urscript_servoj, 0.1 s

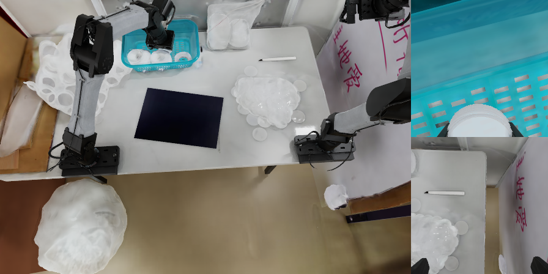R joints -12 75 97 -85 -7 -13, 268 -442 319, 47 2 -88, 3 -100 0, 95. L joints -31 138 110 -47 -4 -16, 461 148 18, 27 -8 -96, -24 -97 1, 50. Camera -286 13 872, 37 -1 -93, -6 -100 -1
servoj([-0.2125, 1.3157, 1.6954, -1.4763, -0.1167, -0.2187]) # right
rq_move(0) # right
servoj([-0.5348, 2.4033, 1.9255, -0.8173, -0.0670, -0.2843]) # left
rq_move(121) # left

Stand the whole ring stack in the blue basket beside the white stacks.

servoj([-0.5346, 2.4211, 1.9328, -0.8080, -0.0834, -0.2866]) # left
rq_move(142) # left
